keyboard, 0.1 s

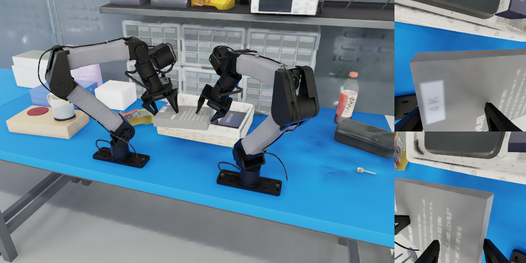R 28 471 981, -43 85 30, 87 48 -13, 55. L -109 478 1016, 37 93 -1, 91 -37 -22, 73. Camera 635, 0 48 88, 100 0 0

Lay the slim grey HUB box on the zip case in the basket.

R> r4 w13 i1 x1 L> d1 r3 w10 x1
